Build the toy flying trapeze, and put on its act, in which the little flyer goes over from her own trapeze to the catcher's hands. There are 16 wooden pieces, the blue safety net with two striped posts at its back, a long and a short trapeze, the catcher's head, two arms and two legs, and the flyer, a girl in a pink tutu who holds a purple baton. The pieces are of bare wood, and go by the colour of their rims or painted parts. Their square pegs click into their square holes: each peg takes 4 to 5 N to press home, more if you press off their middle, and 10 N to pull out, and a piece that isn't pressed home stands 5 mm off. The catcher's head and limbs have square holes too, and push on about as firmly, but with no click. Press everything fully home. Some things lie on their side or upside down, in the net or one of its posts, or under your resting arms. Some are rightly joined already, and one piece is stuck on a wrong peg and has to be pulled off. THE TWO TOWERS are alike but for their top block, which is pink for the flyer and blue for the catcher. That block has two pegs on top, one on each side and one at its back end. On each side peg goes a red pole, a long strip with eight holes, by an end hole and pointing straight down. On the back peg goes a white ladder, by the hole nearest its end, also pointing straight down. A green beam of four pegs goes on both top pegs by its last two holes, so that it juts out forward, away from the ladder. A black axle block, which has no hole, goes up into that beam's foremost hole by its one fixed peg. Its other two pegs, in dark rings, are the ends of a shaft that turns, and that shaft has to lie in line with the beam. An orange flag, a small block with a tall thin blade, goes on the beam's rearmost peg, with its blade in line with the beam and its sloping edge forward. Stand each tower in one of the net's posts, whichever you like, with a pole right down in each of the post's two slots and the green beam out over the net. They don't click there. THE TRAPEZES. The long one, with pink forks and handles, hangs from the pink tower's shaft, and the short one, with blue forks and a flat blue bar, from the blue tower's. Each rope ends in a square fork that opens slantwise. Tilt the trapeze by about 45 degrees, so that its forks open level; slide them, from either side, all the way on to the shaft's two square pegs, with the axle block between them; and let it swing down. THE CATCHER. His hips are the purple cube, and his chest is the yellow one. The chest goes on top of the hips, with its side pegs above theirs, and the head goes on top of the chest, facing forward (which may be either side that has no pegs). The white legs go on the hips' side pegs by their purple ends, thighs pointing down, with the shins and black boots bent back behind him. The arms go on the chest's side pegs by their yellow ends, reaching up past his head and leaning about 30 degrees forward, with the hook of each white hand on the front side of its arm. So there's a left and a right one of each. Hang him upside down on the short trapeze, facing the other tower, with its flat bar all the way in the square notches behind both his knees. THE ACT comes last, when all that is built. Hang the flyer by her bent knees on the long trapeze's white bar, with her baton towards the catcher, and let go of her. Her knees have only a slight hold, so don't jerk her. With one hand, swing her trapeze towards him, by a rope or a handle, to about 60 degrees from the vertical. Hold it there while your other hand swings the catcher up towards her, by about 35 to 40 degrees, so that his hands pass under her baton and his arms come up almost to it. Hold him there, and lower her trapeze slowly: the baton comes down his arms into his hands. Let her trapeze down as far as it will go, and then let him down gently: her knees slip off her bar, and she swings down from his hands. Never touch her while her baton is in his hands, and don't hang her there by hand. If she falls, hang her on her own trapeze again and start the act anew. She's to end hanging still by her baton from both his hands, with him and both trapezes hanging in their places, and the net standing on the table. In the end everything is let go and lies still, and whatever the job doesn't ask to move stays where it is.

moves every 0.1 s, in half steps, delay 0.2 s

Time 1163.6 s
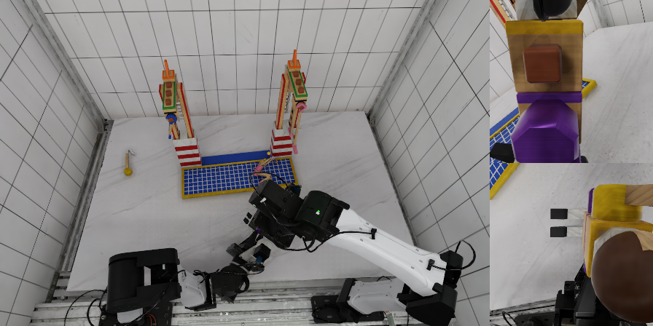C557 R510678314465590525580542457053 L511704321549506587577542453011

R562460521516524483500 L503478493500500488490
R551448523520524490500 L503476493500500488490
R547462530520526490500 L503476493500500488490
R549454538520528495500 L502472492503504489490
R552448543520532497500 L500468493503506489490
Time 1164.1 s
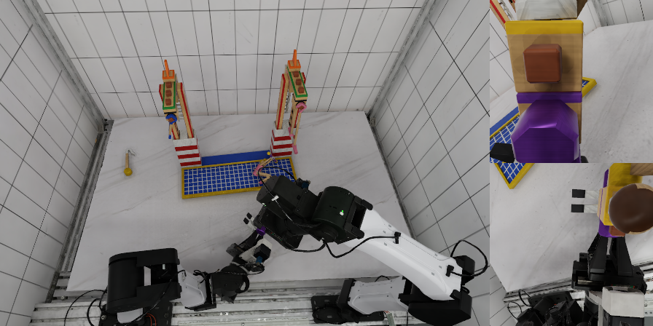C557 R511664310459587527577549459053 L511705321549507587577543453011

R551430546523532503500 L498464492504508491490
R550454547520532497500 L499460494504506488490
R558462561514530496505 L492448498508512490490
R567466576510528496505 L488442500510518494490
R569458582509524499500 L482436502513522494490
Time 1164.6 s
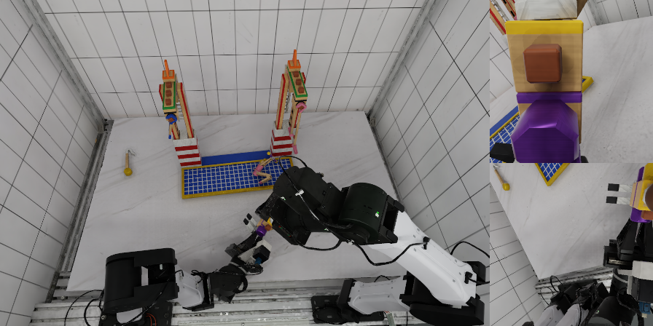C557 R512650310449580531569560459055 L511705321553508585573546450011

R559482577502504499500 L481424500517530494490
R546512568495486496500 L481422495524538497490
R534532559492474498505 L478418490528544497490
R520534540492464502505 L479414485532548495490
R510524524497462511500 L481410476535552493490
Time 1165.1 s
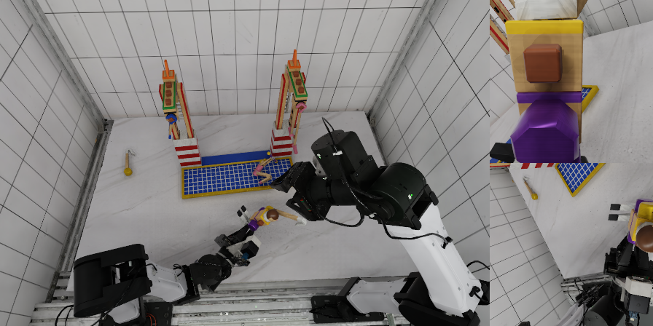C557 R520641322439574530561567458060 L503697324564504577564553444011

R508520516499464514500 L482410471540552492490
R505518516500466519500 L483408464543552490490
R503512517502470522500 L482408459544552492490
R502510515501474525500 L480406456549550491490
R500506516502476527500 L477402455550548490490
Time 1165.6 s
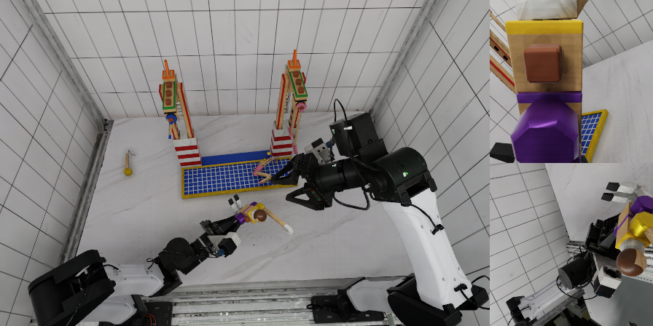C557 R518638320419558507555580476062 L495685325582491557548565442011

R498502513502480529500 L477408455552546494490
R497500511501482532500 L477406455553544495490
R497508507494484532500 L479396461557542498490
R497508499489486532500 L483384468562538497490
R499522498485494521500 L500380484558534500490
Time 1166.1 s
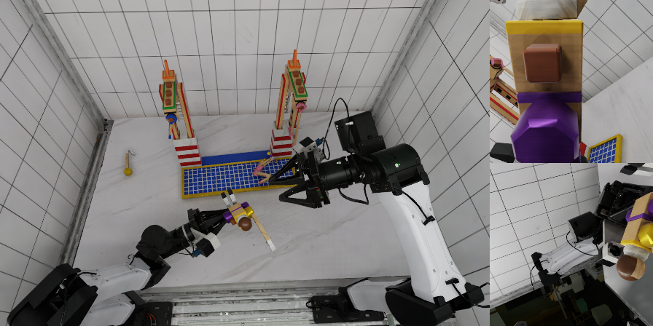C557 R515635317407533488535592483062 L489674324592481534535580450011

R502532503484500508500 L515394493549528500490
R503540512483506499500 L521412499540522501490
R505538520486510492500 L516448500524514502490
R506542525487512489500 L518464503514508501490
R508540525489514486500 L522466505509504499490
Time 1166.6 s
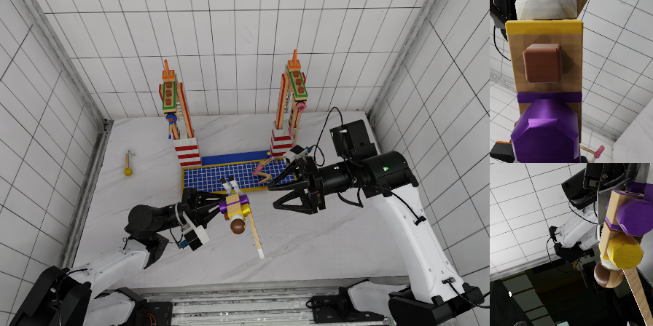C557 R513635314404520478525594478062 L490659325596475516529590468010

R508542525491516485500 L527462509507502496490
R508544525490516483500 L524462509506500494490
R508544525490516483500 L522464505504500495490
R509544527491516482500 L518464506504498495490
R509544527492516484500 L519464507503498493490
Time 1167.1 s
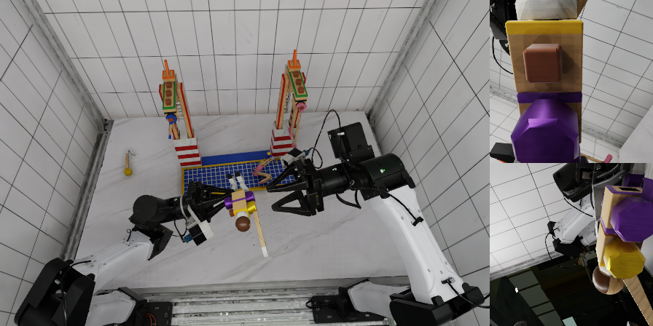C557 R513635313404519477524594476062 L494657327597477512526592471011

R509542527492516484500 L520466506503498493490
R509542527492516484500 L521468508500496493490
R509540527494516483500 L516468507500496493490
R509540527494516483500 L509466504502496492490
R509540527494516483500 L505468504502496492490
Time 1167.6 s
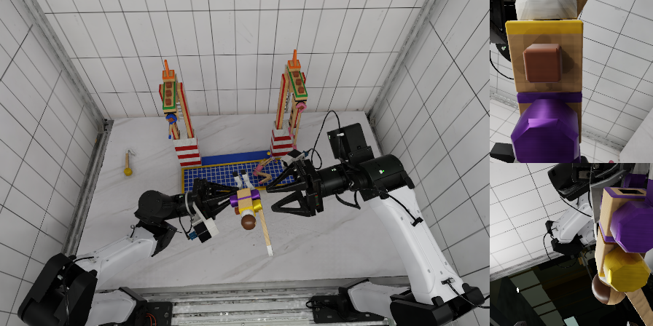C557 R513636313404519477524594476062 L497656328597477511525592471011

R511540529494516483500 L504470502502496492490
R511540529494516483500 L504470502502496492490
R511540529494516483500 L504468502502496492490
R511540529494516483500 L504468502502496492490
R511540529494516483500 L504468502502496492490
R509540527494516483500 L504468502502496492490
R507534524495514484500 L504468502502496492490
R506526517497510488500 L503472501503496493490
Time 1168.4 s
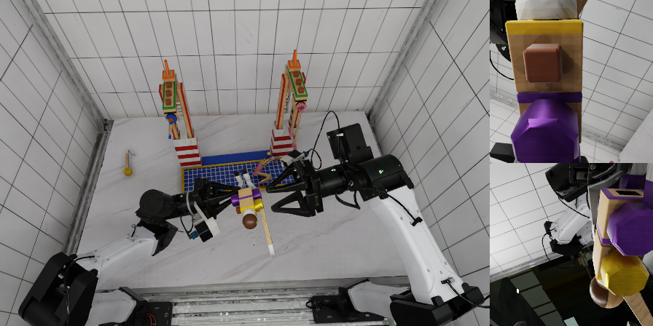C557 R513637314404520479526593474062 L497656328597477511525592471011

R506518513498508489500 L502480499
R506516513498508492500 L499488498
R506516513499508491500 L498490497
R504516514500506493500 L498490497
R503516512500506493500 L498492497
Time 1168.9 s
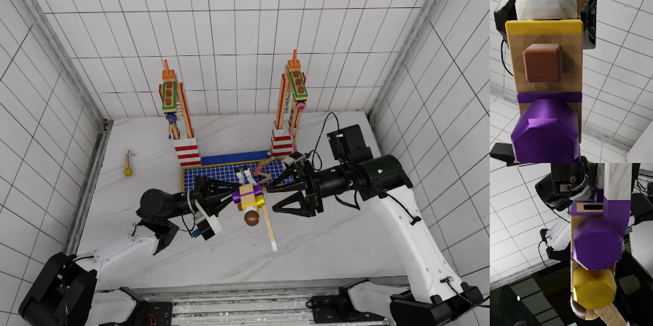C557 R514639315405522480527592472062 L498653329596475513528592472011

R503516512500506493500 L498492497
R503516512500506493500 L498490497
R503516512500506493500 L498490497
R503514512500506493500 L498492497
R503512512500506493500 L498492497
R502508508500504496500 L500492496
R502508508 L500492496
R501506506 L498492497
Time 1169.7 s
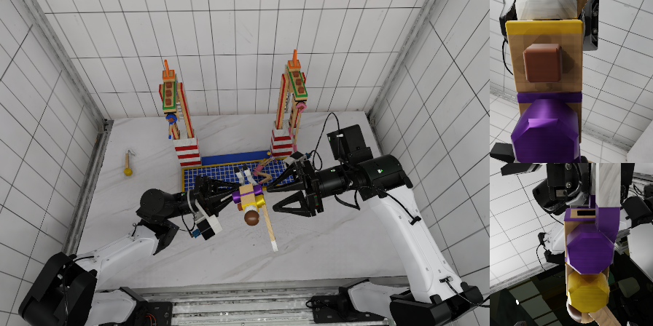C557 R514640316405524481529592472062 L498653329596475513528592472011

R501506506 L498492497
R500506504 L500492496
R500506504 L500492496
R501506506 L500492496
R501506506 L498492497
R501506506 L498492497
R500506504 L500492496
R500506504 L500492496
R500506504 L500492496
R494508506 L498496497
R489512505 L497500499
R484514505502500499500
R482510504
R482502502507500503500
R482500502508500505500
R484498500508500505500
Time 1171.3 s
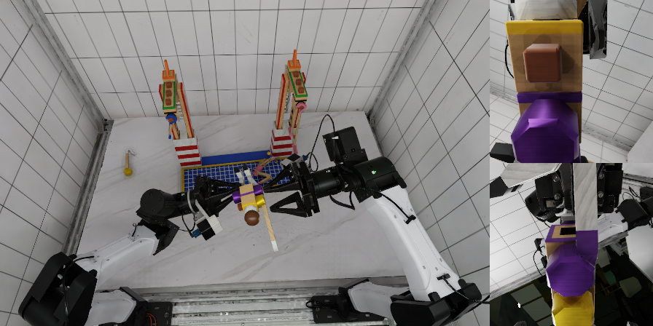C557 R512643317405525481530591469062 L498653329596474513528592473011

R484496500508500505500
R488494503507500503500 L500506500
R492494502505502501500 L502506499
R496492500505502501500 L502506499
R496494500 L500506500
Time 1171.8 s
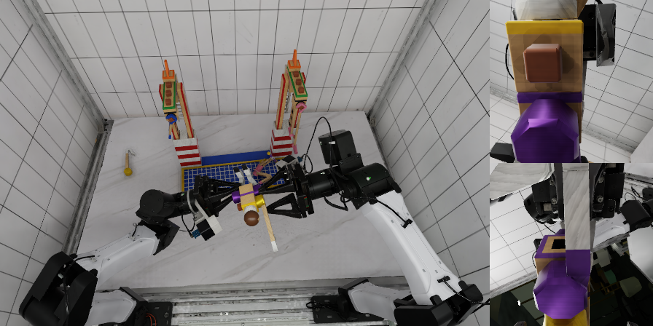C557 R510644317405523481528591470062 L498653329596474513529592474011

R496494498 L500506500
R496494498 L500506500
R498494497 L501506497
R498496497 L499506498
R498496497 L500506500
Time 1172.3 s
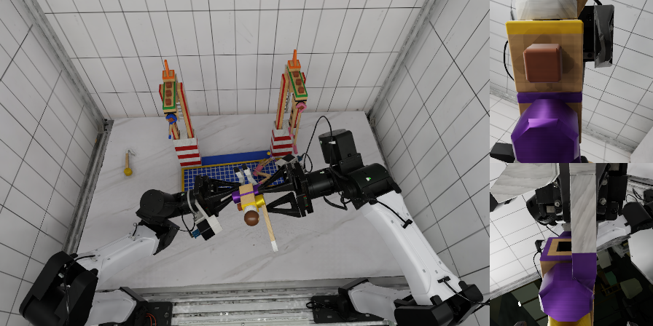C557 R509644317404523481528591471062 L498653329596473513529592474011

R498496497 L500506500
R498494497 L501506497
R498494497 L501506497
R498494497 L501506497
R499496498 L500506500
L500506500
L500506500
L499506498
L501506497
R498494497507498500500 L501506497
R499494494508498502500 L501506497
R500494496508498502500 L500506500
R501494497508500502500 L500506500
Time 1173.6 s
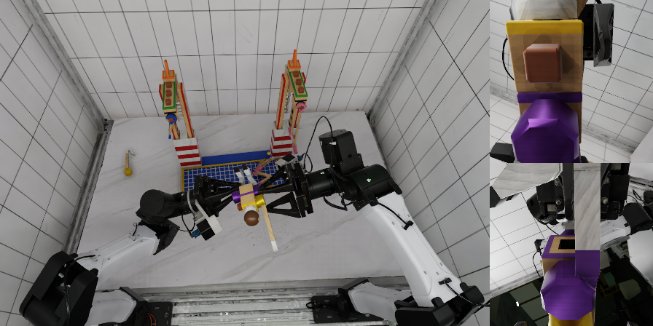C557 R509644317405523481528592472062 L498653329596473513529592474011

R500498500503500501500 L500506500
R499502505499500498500 L500506500
R499504505 L500506500
R499504505 L500504500
R499504505 L501506497
